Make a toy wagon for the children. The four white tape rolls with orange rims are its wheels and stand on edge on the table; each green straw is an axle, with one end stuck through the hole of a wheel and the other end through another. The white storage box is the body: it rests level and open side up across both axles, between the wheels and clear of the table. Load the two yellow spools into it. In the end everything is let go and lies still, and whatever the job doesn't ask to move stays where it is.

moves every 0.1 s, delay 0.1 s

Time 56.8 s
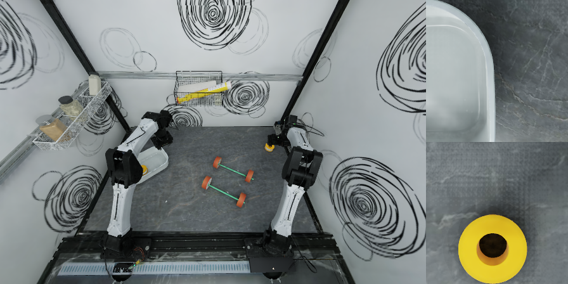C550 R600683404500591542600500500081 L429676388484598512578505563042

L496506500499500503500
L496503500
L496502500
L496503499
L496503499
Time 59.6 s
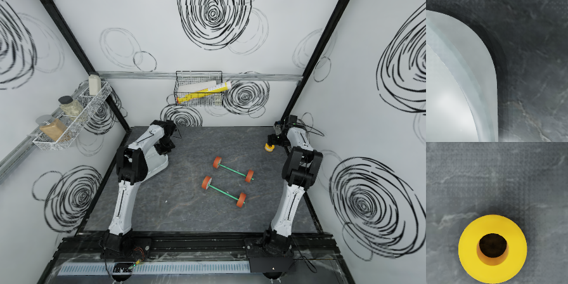C550 R600683404500591542600500500081 L427692387478598501577517561003

L519452492501515496497
L526459479497526499497
L534460472495534499497
L540460468496540499497
L541459466496542499497
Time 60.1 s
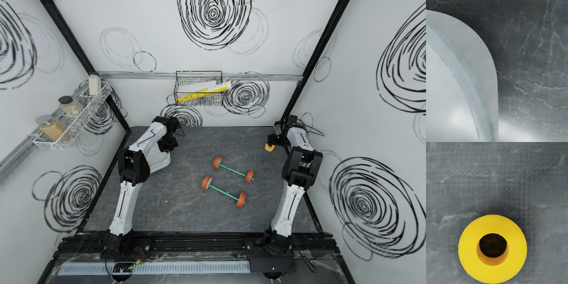C550 R600683404500591542600500500081 L435684384480598503590517541003

L539460466497542499497
L539462468498542498497
L539464467498542498497
L540465467499542497497
L541466467500542497497
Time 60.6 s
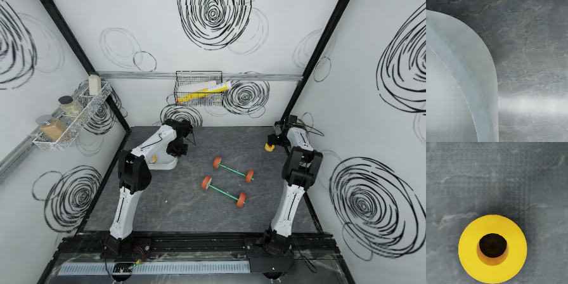C550 R600683404500591542600500500081 L452678372482598504598518489003

L541466467501541497497
L542466469503541496497
L542467470504541496497
L540467471506542496497
L539468472507542496497
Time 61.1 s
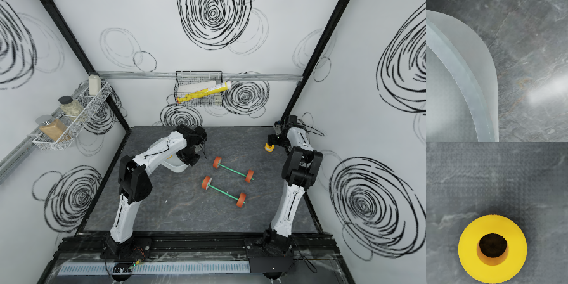C550 R600683404500591542600500500081 L469673358485599509579517441003

L539468472508542495497
L540468472508541495497
L540470471508541494497
L541471470508542493497
L541473468507542491497
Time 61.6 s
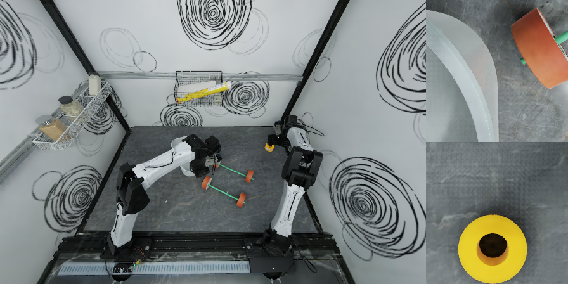C550 R600683404500591542600500500081 L485669344492598516538518409003

L543472468506542489497
L545473467505542487497
L547473466504543486497
L546474466503541485497
L546475467502540484497
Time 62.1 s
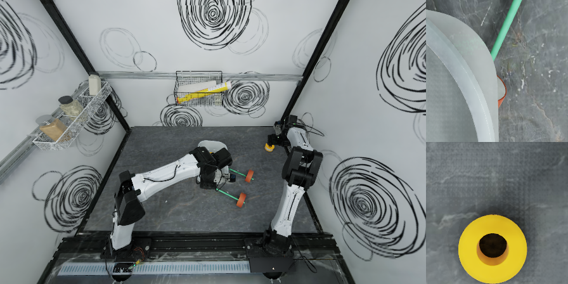C550 R600683404500591542600500500081 L499668330505598516489517402003

L540482474502532486497
L534488481502525487497
L522502490502515491497
L513514496501507494497
L510508500501503494497
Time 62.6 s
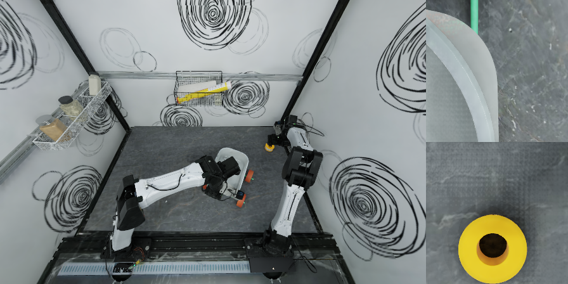C550 R600683404500591542600500500081 L508671321514598512459517410003

L512497502502502492497
L515489503502502491497
L514488502502502491497
L512488501501501492497
L511489501501501493497
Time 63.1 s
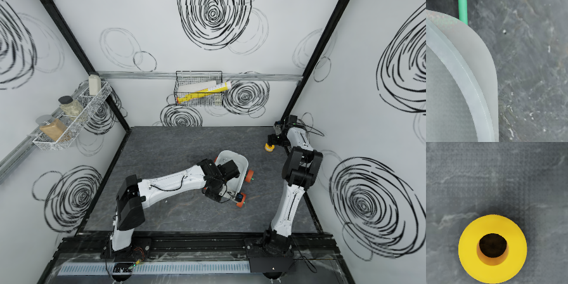C550 R600683404500591542600500500081 L508674321514598512458517411003

L509489500501501494497
L507489500501501495497
L504490500501501496497
L502491500501501497497
L501491500
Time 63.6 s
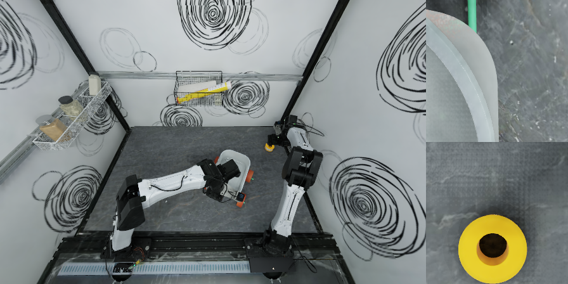C550 R600683404500591542600500500081 L511674321518598512458519411003

L500492500
L500494500
L500497500
hold
hold
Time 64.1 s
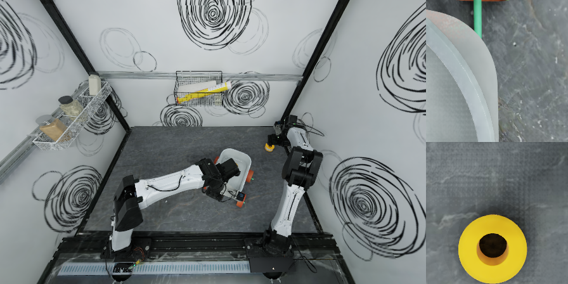C550 R600683404500591542600500500081 L511672321520597513458520412003

hold
R499515505 L501511504500500498497
R498531511 L503521507500500497497
R498541515 L502536505499500498497
R497553515 L500545506499499500497
R496555512497500501500 L499540505499499501497
R497549511 L499535504
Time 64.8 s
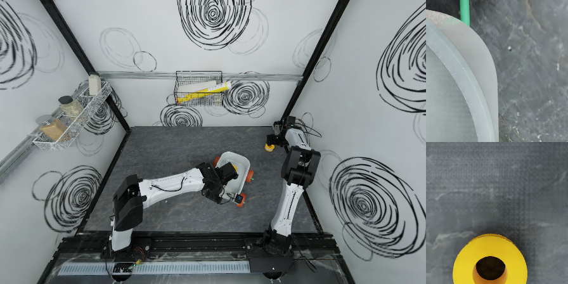C550 R600688408500589545600499500081 L510680321521597512457520412003

R498538508 L500527503498500502537
R498533507 L498524502498500503537
R498530506 L496520501497499504524
R498530505 L493520499496499505500
R498529502496500501460 L490502498497499505500
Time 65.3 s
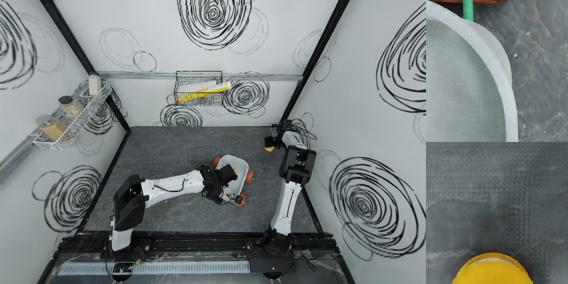C550 R599694410500589545600500500081 L511683322524596513458523412039

R498528500496500501460 L489483497497499503500
R498523499496501501460 L486469496497499504500
R497520497496501501460 L484458494496499504500
R495501495496501501460 L485460493494500501500
R492482493496501501460 L485469491492500500500
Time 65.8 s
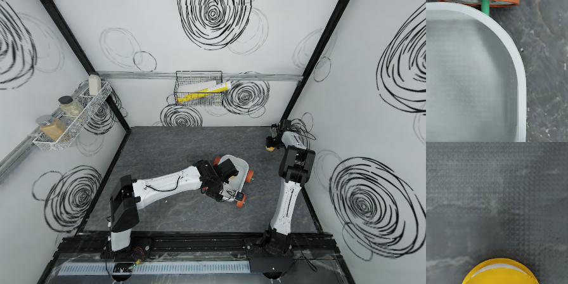C550 R600695411500589545600500500057 L512671322526595514458525413039

R483475483494504502490 L477489483484502495500
R475470474492507502490 L472502477479505490500
R462467460489509502490 L457509471473507485540
R455470449486510503490 L452508468471508479540
R450476442484509503490 L453508469473507477531
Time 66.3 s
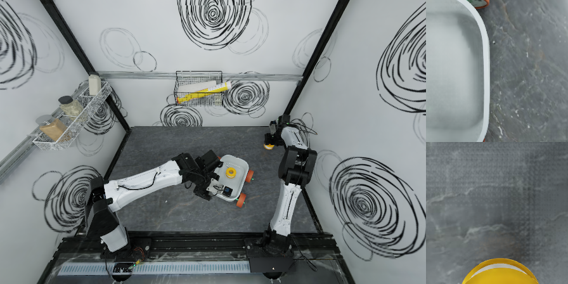C550 R591683405500591541600502496057 L499664317538592497459514410068

R450480440484509502490 L456508470476505476511
R450483438485508502490 L465511476481503482506
R450484438485507501490 L470515481485500489500
R450486438486505501490 L485512487489501494500
R451489439487504500490 L493510489491501497500
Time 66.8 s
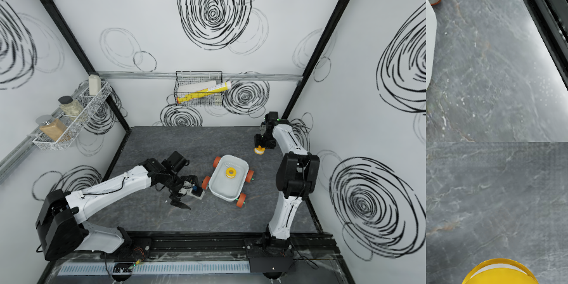C550 R568669385497596529599506491057 L481666311557580480462504408089

R451495437487502499490 L499508491493502498500
R451499437487501498490 L499509492493501500500
R451504438488500498490 L497509492493501501500
R451508439488499497490 L497509492493500501500
R452515441489498496490 L497509493494500502500
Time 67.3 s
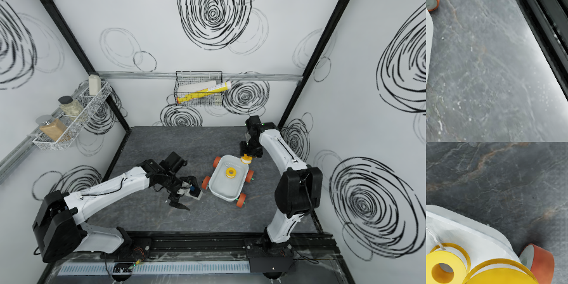C550 R544663364494598520600507495057 L481666310560577478461504408089

R452519443489498496490 L497508495495500502500
R455525448491497495490 L498505497496500502500
R459528453492496495490 L498505498497500502500
R472537466493497494490 L499505498
R482545480495498494490 L499503499
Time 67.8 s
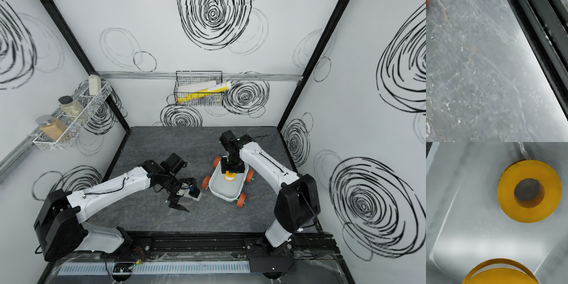C550 R521668343494599509600506506057 L480668309559577475461500408089

R494550492497500495490
R500555499499501495490
R504550499498501495490
R506542498497501494490
R506529497497500494518
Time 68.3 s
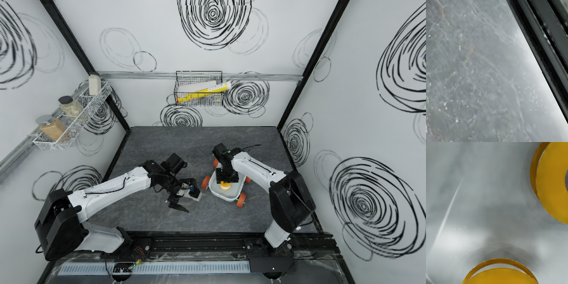C550 R517682338495600506600505508057 L480668308559577474461499408089

R507521496497500494518
R509517493496500494516
R510516492495500493500
R510500491496500494500
R511483490497500494500
